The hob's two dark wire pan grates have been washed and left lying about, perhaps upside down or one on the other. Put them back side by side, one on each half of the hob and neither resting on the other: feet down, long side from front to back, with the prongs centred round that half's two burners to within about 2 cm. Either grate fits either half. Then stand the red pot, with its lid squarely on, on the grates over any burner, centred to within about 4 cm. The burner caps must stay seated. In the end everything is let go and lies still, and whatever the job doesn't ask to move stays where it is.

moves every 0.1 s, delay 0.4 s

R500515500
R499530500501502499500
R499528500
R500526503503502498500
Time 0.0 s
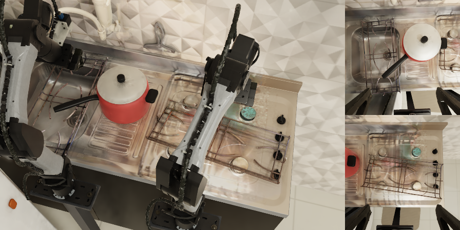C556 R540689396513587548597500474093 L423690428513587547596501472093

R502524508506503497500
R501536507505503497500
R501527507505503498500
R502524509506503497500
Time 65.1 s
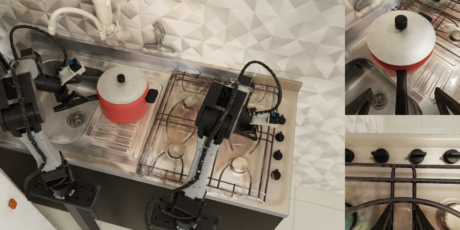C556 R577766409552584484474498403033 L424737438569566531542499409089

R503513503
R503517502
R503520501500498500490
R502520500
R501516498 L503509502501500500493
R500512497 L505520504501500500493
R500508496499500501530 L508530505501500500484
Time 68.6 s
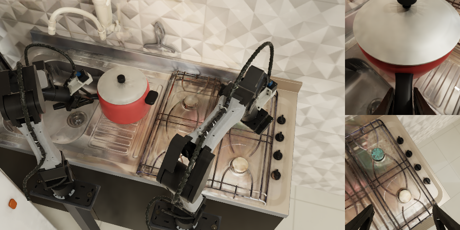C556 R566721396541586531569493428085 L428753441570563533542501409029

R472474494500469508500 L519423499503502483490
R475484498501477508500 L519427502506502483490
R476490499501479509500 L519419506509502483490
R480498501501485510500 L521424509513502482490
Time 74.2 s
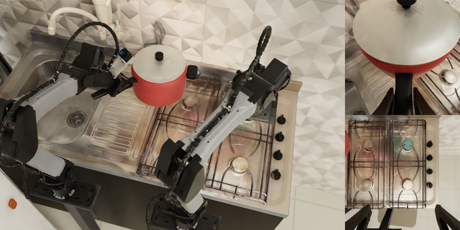C556 R556703391511589544597500474092 L468724436559567546561500421029

L531445547526487486490
L529445547527488486490
L525444548527488487490
L522442546527491486490
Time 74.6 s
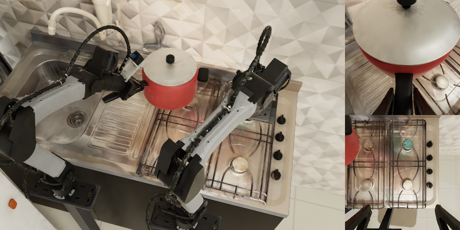C556 R556703391511589544597500474092 L476724432560566545562498421029

L518439547528491486490
L517439548528491486490
L517439548529492486490
L517440546528493486490
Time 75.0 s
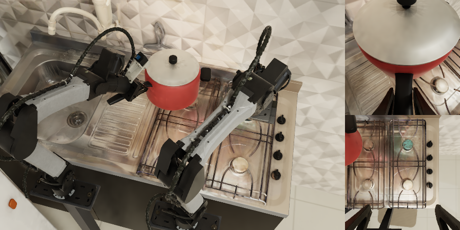C556 R556703391511589544597500474092 L478725433558567546565497424029

L516442541528494486490
L521444535526494486490
L534450528523492485490
L545455522519491484490
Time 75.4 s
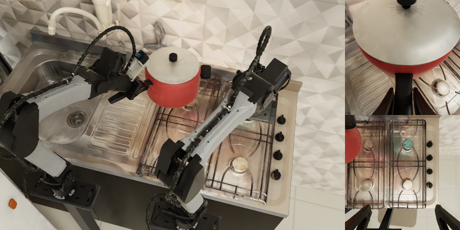C556 R556703391511589544597500474092 L479724435556567549567498426029

L542460520518493484490
L538462519516492483490
L530462521517491483490
L527459525517489483490
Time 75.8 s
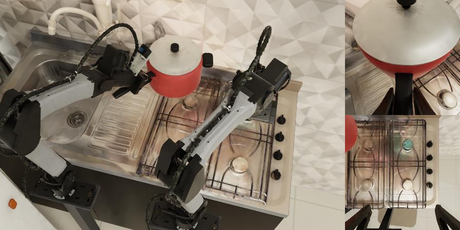C556 R556703391511589544597500474092 L483720439554562557571504429029

L522455529519488483490
L519452530519488483490
L518450530520488483490
L518450530520489483490
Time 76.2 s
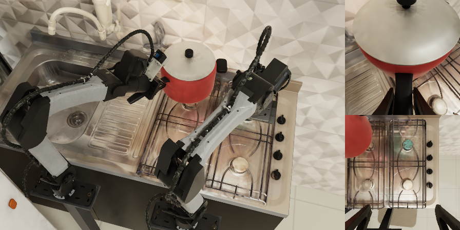C556 R556703391511589544597500474092 L494724435556563555570501428029

L519451528520490483490
L520453525519491483490
L520455524519491483490
L518455525518491483490
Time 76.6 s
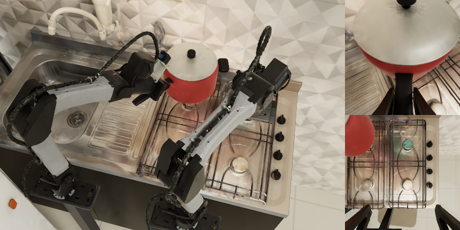C556 R556703391511589544597500474092 L496725436552563557573501432029

L514454526518491484490
L510453527519491484490
L507451528519491484490
L507451528519491484490
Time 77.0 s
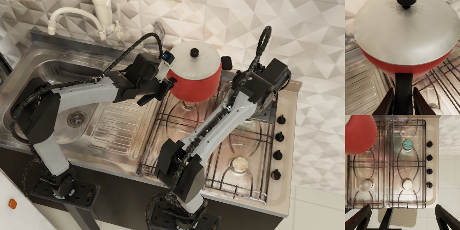C556 R556703391511589544597500474092 L500725436552562559574501433029

L507451527519491485490
L508452526519492485490
L509452525519493484490
L511452523518495484490
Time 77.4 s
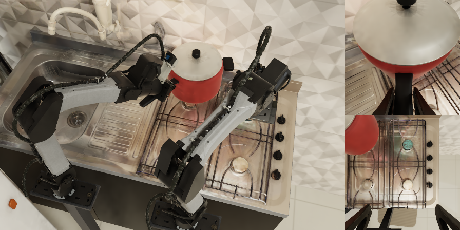C556 R556703391511589544597500474092 L501726436552562558575500433029

L514452521517497483490
L517453518517498483490
L519453517516500482490
L519453516516500482490
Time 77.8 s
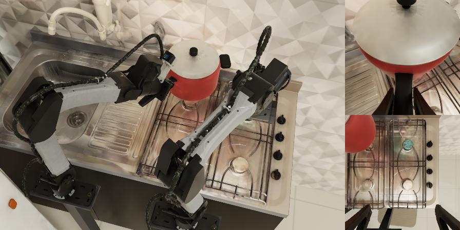C556 R556703391511589544597500474092 L499726438548562562578503437029

L519453517516500482490
L520453516516500482490
L521465509512504483490
L523477503507507485490
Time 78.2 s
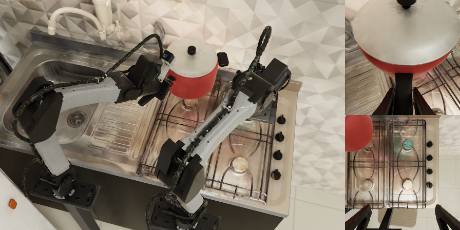C556 R556703391511589544597500474092 L498725438546561564579505439029

L524487501506508485490
L524497499505509486490
L522502501506507486490
L519507503507506487490
L518509505508504488490
L518509507508504488490
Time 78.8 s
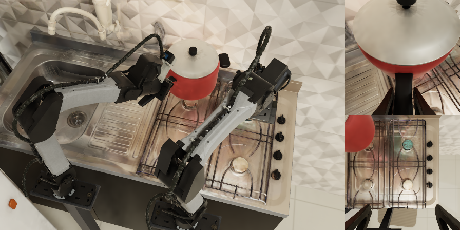C556 R556703391511589544597500474092 L499726438548562562577503437029

L519509509508504487490
L519507509509503487490
L520506508509504486490
L520506508510504486490
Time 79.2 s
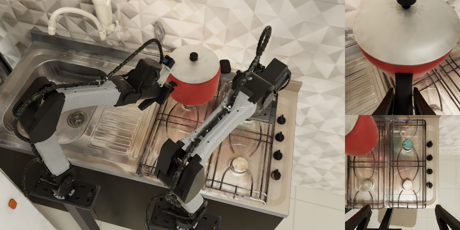C556 R556703391511589544597500474092 L499730436550563559576501435029

L517505507508503488490
L515505504506503491490
L511505501504503493490
L508507500503503494490
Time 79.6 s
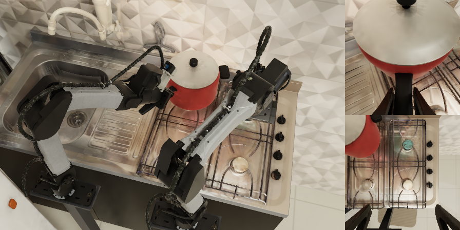C556 R556703391511589544597500474092 L500737436550564559576501435029

L505512498501503496490
L502517495499503499490
L499518492499503499514
L497518490499502499510
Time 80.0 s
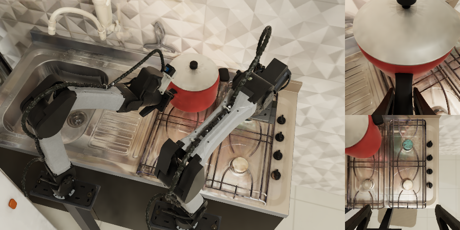C556 R556703391511589544597500474092 L500740436550564559576501435029

L494515489499502499540
L480548476489502510531
L473595468478503523532
L473622467473504530516
L474630466471504532508
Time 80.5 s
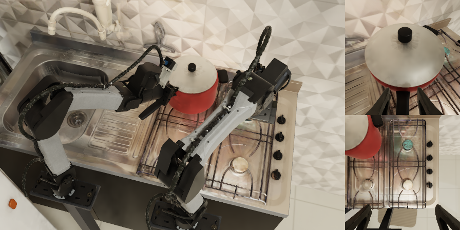C556 R556703391511589544597500474092 L504725440558547567576499435046

L474629465471505532500
L474630465470505532500
L474630466470505532500
L474626467471505531500
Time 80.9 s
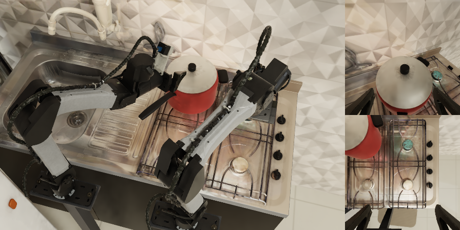C556 R556703391511589544597500474092 L504710442561531573577496437084

L474617468473504529500
L475595472477503525500
L478569477482502520500
L477530479487501515500
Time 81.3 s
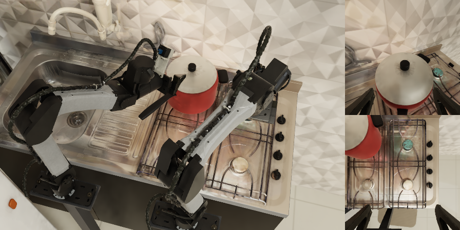C556 R556703391511589544597500474092 L504716441560536571577497436085

L475499478491500511500
L470472475494499508508
L467449472496499505508
L468448473497499505505
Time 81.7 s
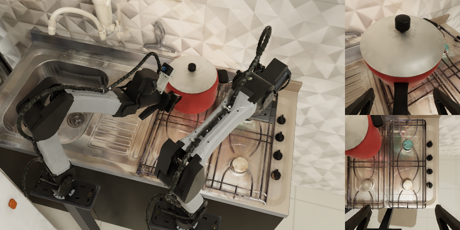C556 R556703391511589544597500474092 L501736435556555562575499434085

L470456475496499506500
L476483481494499508500
L481503487493498509500
L485512491494498509500
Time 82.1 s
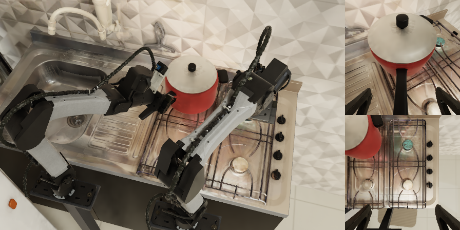C556 R556703391511589544597500474092 L495726429555558560574499433092

L487510494495498507500
L489506495496498506500
L490504496497498505500
L491503497498498504500
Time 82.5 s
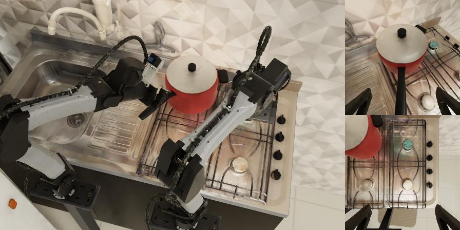C556 R556703391511589544597500474092 L491716425555558560574499433092

L493500498499499503500
L495499499
L497497500
L499496501
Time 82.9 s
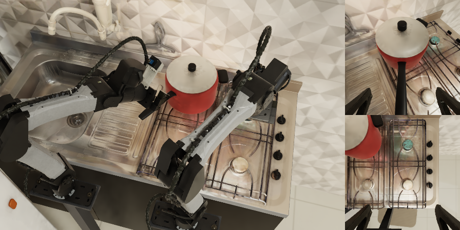C556 R556703391511589544597500474092 L490718424553562558574499433092

L500498501
hold
hold
hold
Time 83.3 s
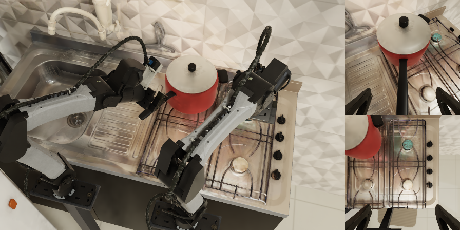C556 R556703391511589544597500474092 L488719424551564558575500434092

hold
hold
hold
hold
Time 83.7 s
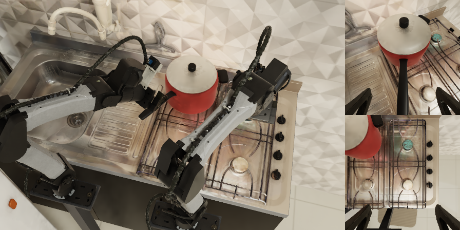C556 R556703391511589544597500474092 L488718424551564558575500434092

hold
hold
hold
hold
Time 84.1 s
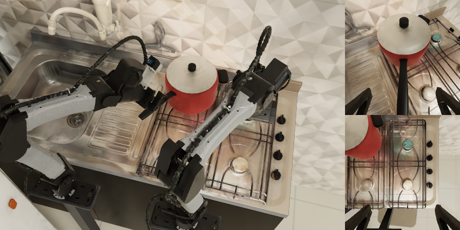C556 R556703391511589544597500474092 L488718424551564558575500434092

hold
hold
hold
hold
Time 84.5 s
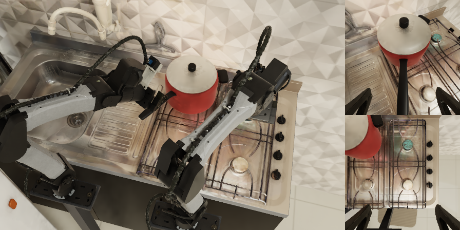C556 R556703391511589544597500474092 L488718424551564558575500434092

done
